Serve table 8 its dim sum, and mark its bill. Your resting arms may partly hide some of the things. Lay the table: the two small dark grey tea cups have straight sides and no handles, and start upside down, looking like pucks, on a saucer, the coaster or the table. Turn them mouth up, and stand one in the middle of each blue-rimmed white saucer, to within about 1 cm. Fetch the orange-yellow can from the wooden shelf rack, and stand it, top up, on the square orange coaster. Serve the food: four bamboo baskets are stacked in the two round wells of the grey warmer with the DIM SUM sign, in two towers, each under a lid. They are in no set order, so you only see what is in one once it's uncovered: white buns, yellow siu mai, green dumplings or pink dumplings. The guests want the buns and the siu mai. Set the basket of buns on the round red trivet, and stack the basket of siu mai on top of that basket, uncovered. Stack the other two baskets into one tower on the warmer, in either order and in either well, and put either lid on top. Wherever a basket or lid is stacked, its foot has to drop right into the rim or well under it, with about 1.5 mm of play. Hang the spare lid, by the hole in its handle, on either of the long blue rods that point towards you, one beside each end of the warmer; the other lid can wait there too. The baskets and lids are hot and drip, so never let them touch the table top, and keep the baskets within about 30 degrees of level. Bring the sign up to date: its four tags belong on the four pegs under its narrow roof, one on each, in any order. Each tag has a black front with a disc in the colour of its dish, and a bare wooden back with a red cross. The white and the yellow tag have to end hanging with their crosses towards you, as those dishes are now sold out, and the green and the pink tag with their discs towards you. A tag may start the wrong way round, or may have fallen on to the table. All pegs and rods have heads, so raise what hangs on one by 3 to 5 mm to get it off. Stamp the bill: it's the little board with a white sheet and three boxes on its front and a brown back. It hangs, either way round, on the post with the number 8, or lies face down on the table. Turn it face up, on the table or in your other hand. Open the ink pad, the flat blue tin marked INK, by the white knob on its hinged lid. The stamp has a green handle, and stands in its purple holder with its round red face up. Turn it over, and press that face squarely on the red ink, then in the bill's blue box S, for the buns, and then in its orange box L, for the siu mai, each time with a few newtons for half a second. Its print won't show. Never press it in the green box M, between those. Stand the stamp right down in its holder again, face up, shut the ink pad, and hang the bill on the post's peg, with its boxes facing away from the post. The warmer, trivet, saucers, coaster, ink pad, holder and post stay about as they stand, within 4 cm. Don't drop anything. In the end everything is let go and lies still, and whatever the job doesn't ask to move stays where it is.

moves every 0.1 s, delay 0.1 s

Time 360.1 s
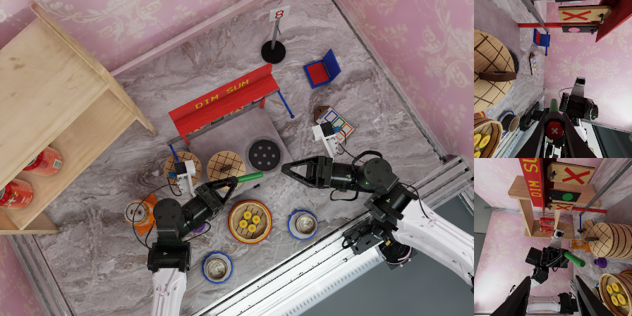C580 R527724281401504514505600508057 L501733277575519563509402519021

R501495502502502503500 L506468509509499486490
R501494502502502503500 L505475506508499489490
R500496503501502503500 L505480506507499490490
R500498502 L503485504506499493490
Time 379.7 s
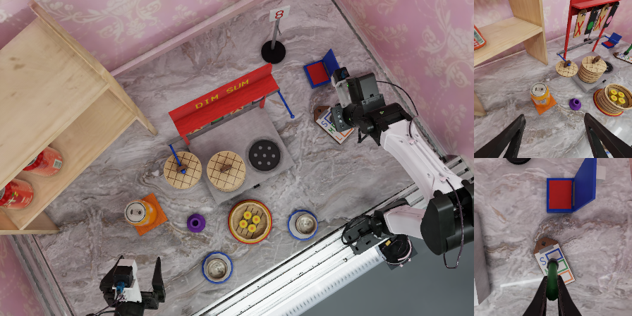C580 R570765327486592536594501535014 L449727233504549587600500496078

R499491507505500501490
R499491506504500501490
R499491505504500501490
R499491505504500501490
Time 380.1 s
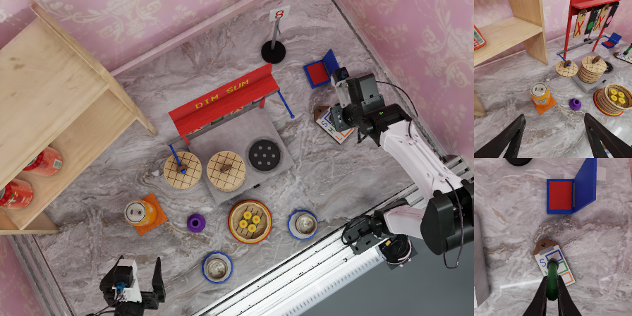C580 R570765327485592537594501535014 L449727233504549587600500496078

R499491505504500501490
R499491505504500501490
R499491505504500501490
R499492504503500501490
R500492504503500501490
R500492503503500501490
R500492503503500501490
R500492503
R500492503
R500492503
R500493503
R500494503
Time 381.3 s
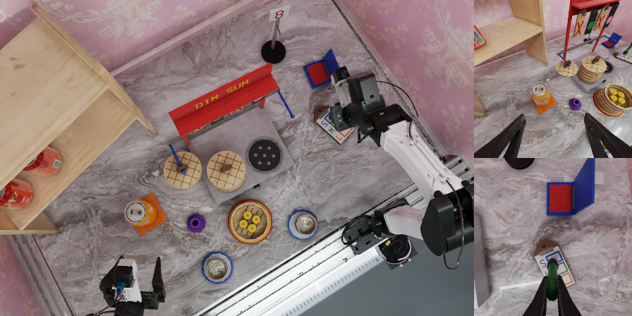C580 R570763328485591538594501535014 L449727233504549587600500496078

R499496502
R499498502
R499498502
R500498502
R500498501
R500498501
R500498501
R500503502
R500509502
R500511501
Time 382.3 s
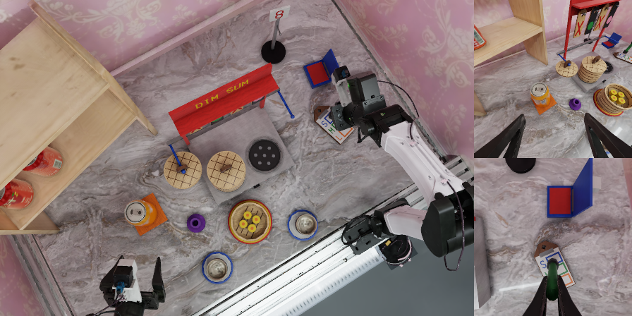C580 R569763329484590540594501535014 L449727233504549587600500496078

R501513499
R501512499
R500512500
R501513500
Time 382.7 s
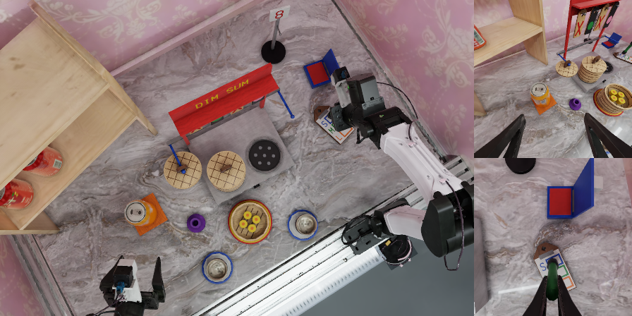C580 R569765329484590541594501535014 L449727233504549587600500496078

R501514499
R501513499
R501511498
R503513495497500498490
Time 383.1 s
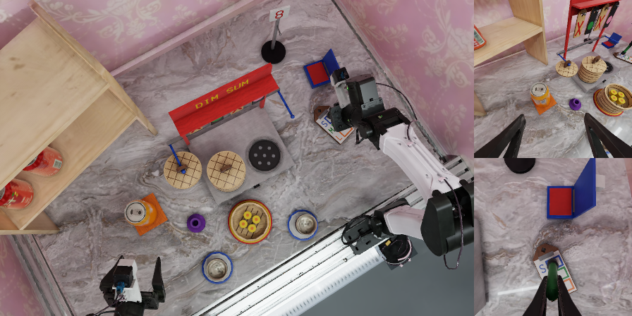C580 R569766329483590541594501535014 L449727233504549587600500496078

R504517491495500497490
R505519489493500497490
R505518490493500497490
R505515492494500497490
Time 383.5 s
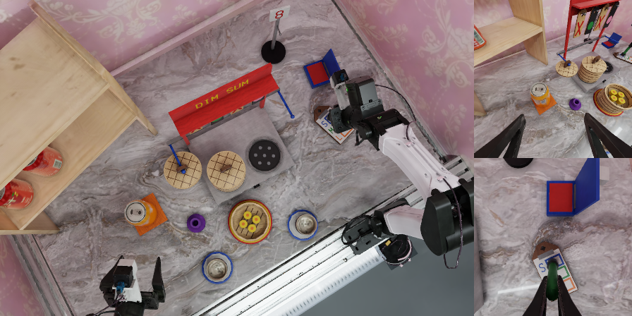C580 R570768328484590540594501535014 L449727233504549587600500496078

R504513492495500497490
R504513492495500497490
R504513492495500497490
R504513492495500497490
R505513492495500497490
R504513492495500498490
R504513492495500498490
R504513492495500498490
R504513492495500497490
R504513492495500497490
R504513492495500497490
R504513492495500498490
R504513492495500498490
R502507497497500499490
R500501502500500500490
R503482501501501500490
R507463500502502500490
R519460486501505499490
R530460475501508499490
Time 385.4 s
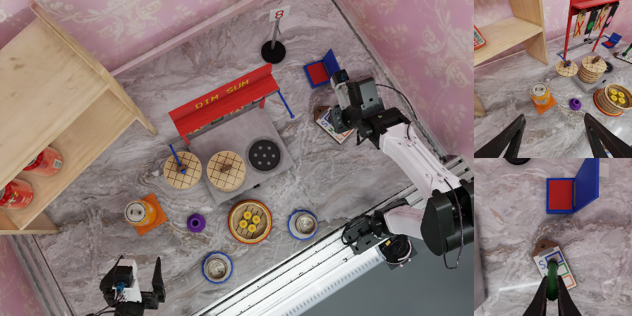C580 R571763327484590540594501534014 L449727233504549587600500496078

R530481472500507499490
R525502475497506499490
R516516481495504498490
R510515488496502498490
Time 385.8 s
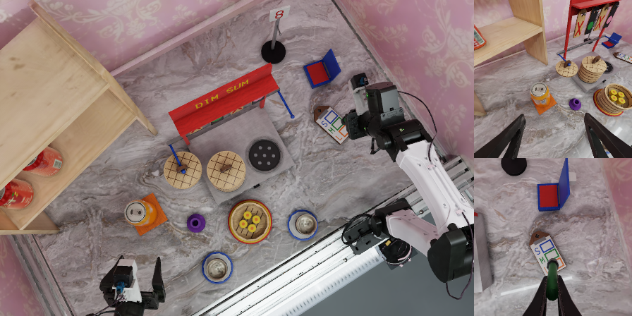C580 R578760320487590541596501528014 L449727233504549587600500496078

R505507496
R504505500
R503501502503501500490
R503498504503501501490
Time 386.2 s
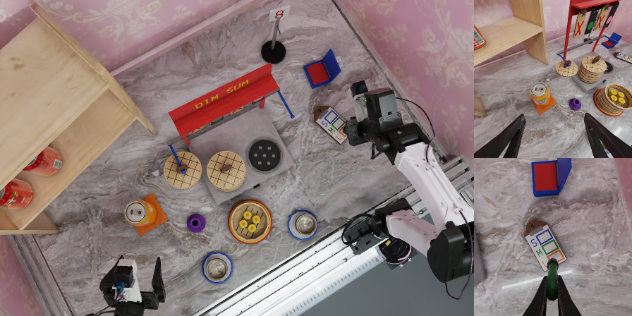C580 R579763317488592538596501528014 L449727233504549587600500496078

R502495505504501501490
R502494506504501501490
R501494505504501500490
R501494504503501500490
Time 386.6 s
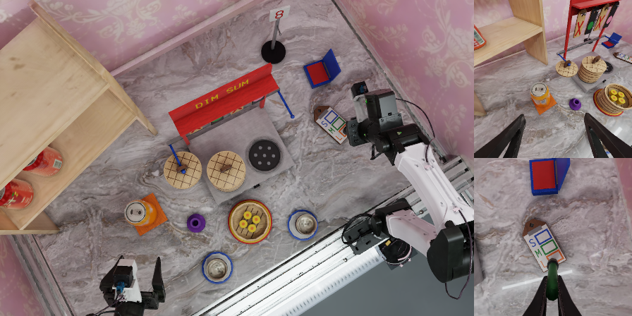C580 R579764318488592538596501527014 L449727233504549587600500496078

R501494504503501500490
R501494504503501500490
R501494504503500500490
R501494504503500500490
R501494504503501500490
R501494504503501500490
R501494504503501500490
R501494504503500500490
R501494504503500500490
R501494504503501500490
R501494504503501501490
R501494504503501500490
R501494504503500500490
R501494504503501500490
R501494504503501500490
R501494504503501500490
R501494504503500500490
R501494504503500500490
R501494504503501500490
R501495504503501501490
R501497504503501501490
R501497504503500500490
R501497503
R501496503
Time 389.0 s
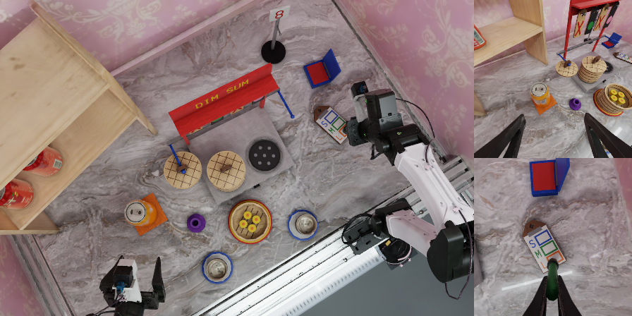C580 R579764318488591539596501527014 L449727233504549587600500496078

R501497503
R501496503
R501497502
R501497502
R501497502
R501496502
R501496503
R501497502
R501497502
R501498502
R501498502
R501498502
R501498502
R501498502
R501498501
R501498501
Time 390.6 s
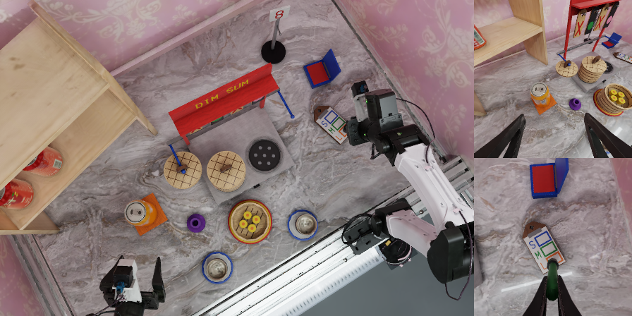C580 R579763318488591540596501527014 L449727233504549587600500496078

hold
hold
hold
R501505501
R502510501501501500490
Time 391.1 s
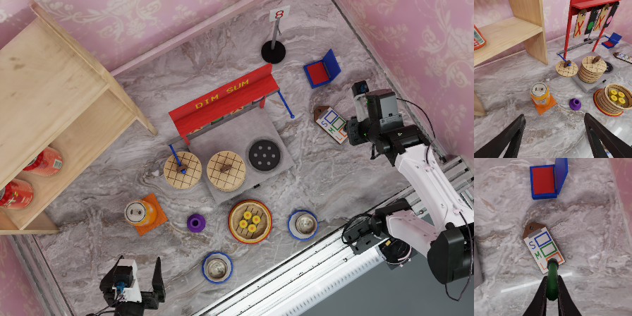C580 R579763319488591541596501527014 L449727233504549587600500496078

R502511501
R501510501
R500506503
R499506503
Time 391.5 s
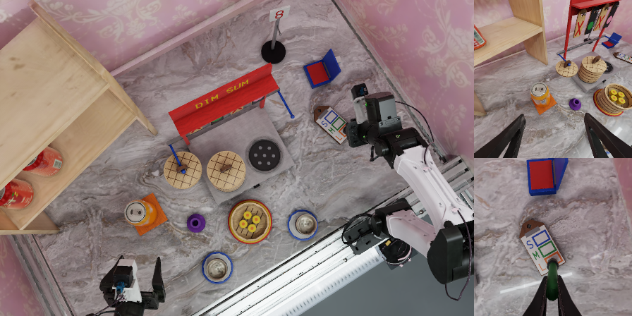C580 R580766318488590541596501526014 L449727233504549587600500496078

R500507502
R500508502
R500506501
R500505501
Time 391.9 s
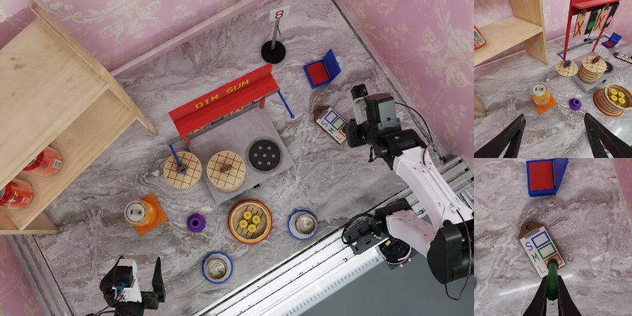C580 R580767318488590542596501526014 L449727233504549587600500496078

R501507498497500499490
R502511494495500499490
R503513492494500498490
R503513490493500498490
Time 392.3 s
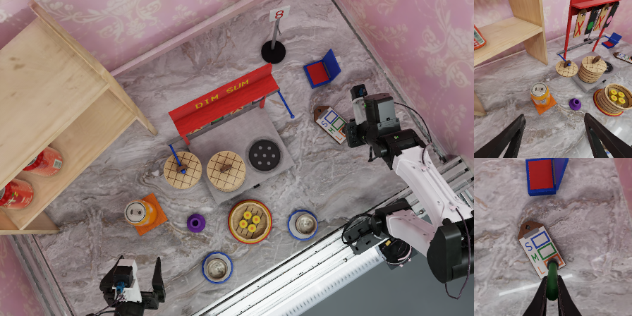C580 R580768318488590542596501526014 L449727233504549587600500496078

R503513491494500498490
R503512491494500498490
R503512491494500498490
R503512491494500498490
R503512491494500498490
R503512491494500498490
R503512491494500498490
R503512491494500498490
R503512491494500498490
R503512491494500498490
R503512491494500498490
R503512491494500498490
R501507496497500499490 L514500508502502490500
R500501501500500500490 L528500515505505479500
R493484498498499503490 L542499522508507468500
R487467495496498506490 L548494524510507461500
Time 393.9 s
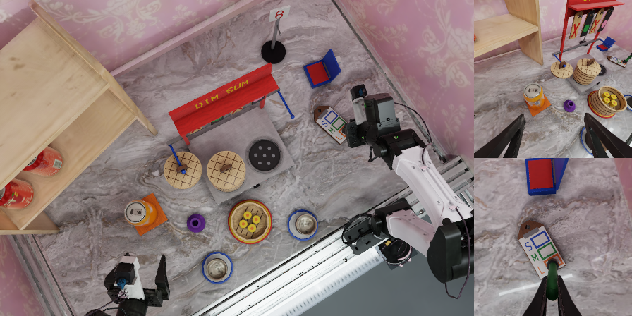C580 R580768318488590542596501526014 L455730235514547587599485492078

R468453483489498516490 L549488525511506459494
R452445473483498526490 L547483526512506459494
R441451458475498533490 L543482527512504460493
R437458448468498536490 L538482528511503460500
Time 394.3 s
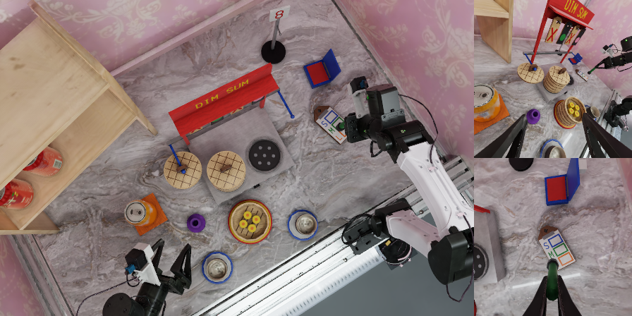C580 R568752315468589531593524527014 L473733243539531587581444483070

R435459444465498538490 L535479526511502463500
R433456445465498539490 L531476526512501465500
R432457446466498541490 L528473523513500468500
R431457448467498542490 L525470521514499470500
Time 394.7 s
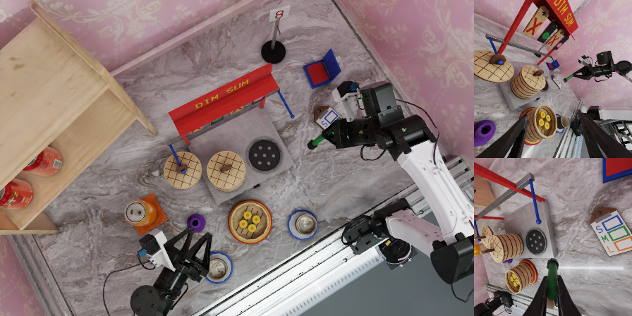C580 R551743303441580509580557518014 L483735248550516585559422480069

R433458451468498542490 L524467522515499472495
R435459455470498541490 L524465522516499473495
R443461463473499537490 L520463523516498479500
R448461471477499534490 L515461522516497485500
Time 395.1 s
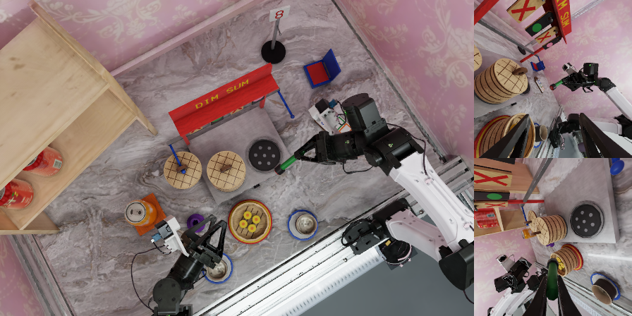C580 R533738288417554489555584497014 L493735255554502584538410478065

R455461480482500531490 L508462518514496491500
R458461485485500529490 L505464515513497494500
R463461488488500527490 L503470512510497496500
R467461489490500525490 L504480511507498498500
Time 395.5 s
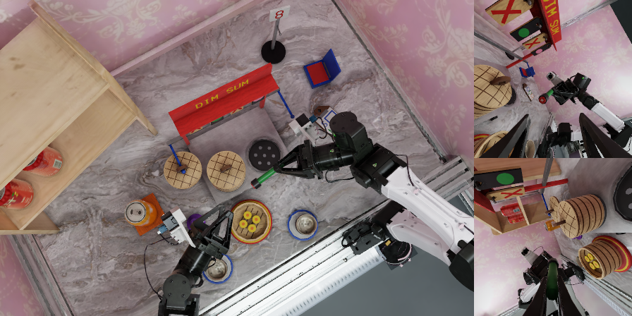C580 R521734282407531483535592479014 L495729260552492585532410471065

R474464491493499521490 L504485508505499498500
R480468494495499517490 L503487506505499499500
R485472496497500515490 L502488503505499499500
R487477496498500513490 L502487502505500499500
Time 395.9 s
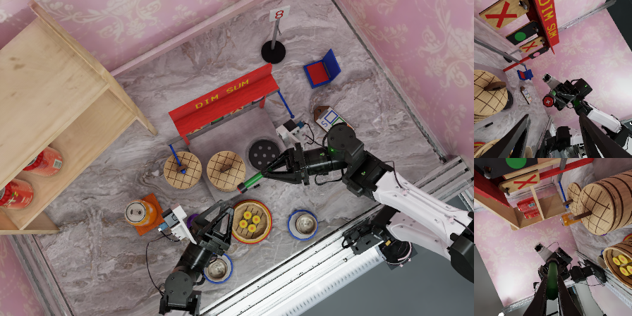C580 R515729280403516481521594472014 L496728261551491585532410471065

R490482496499500510490 L502488502504500499500
R493485498500499507490 L502489502504500499500
R496486499501499506490 L502489502504500499500
R497489498501499504490 L502489502504500499500
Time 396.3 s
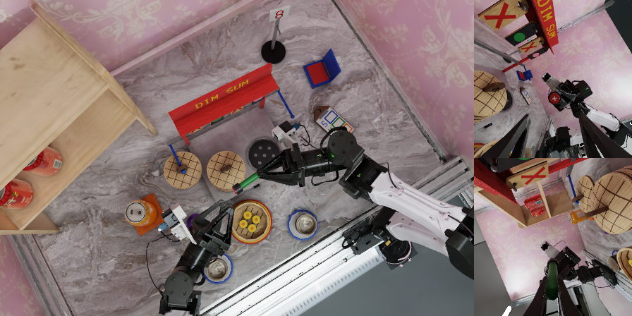C580 R513727279402510481516594470014 L496728261551490585532410470065

R497490498502499504490 L502489502504500499500
R498492498502499503490 L502489502504500499500
R498492498502499503490 L502491502503500500500
R498492498502499503490 L502494502
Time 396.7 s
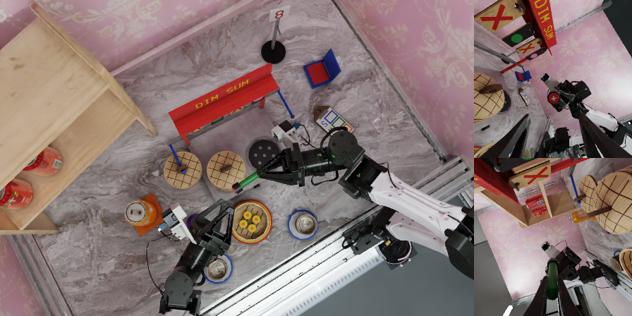C580 R513726279402510481515594469014 L496726262551488585531410468065

R498492498502499503490 L501497501
R498492498502499503490
R498492497502499503490
R498492497502499503490
R498492498501499503490
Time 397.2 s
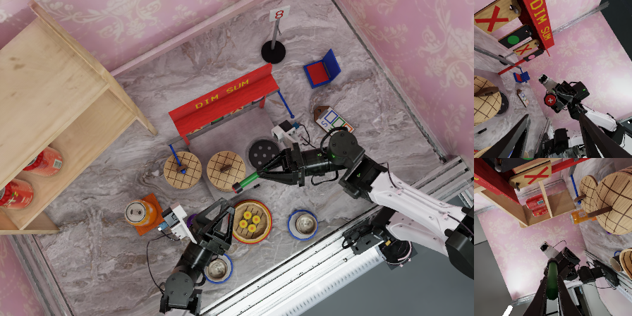C580 R513726279402510481515594470014 L496725262551487585531411468065

R498493498501499503490
R498493498501499502490
R498494498
R498495498
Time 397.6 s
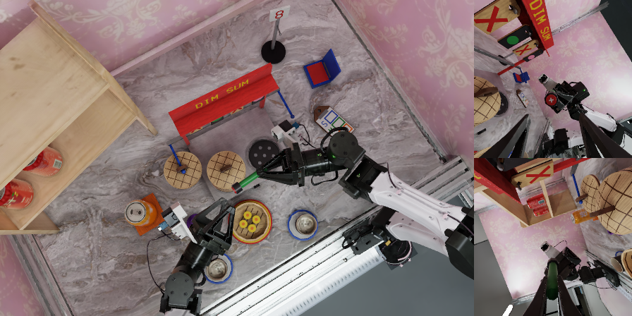C580 R513726279402509481514594470014 L496725262551487585531411468065

R498495498
R498495498
R498495498
R498495498
R499495498
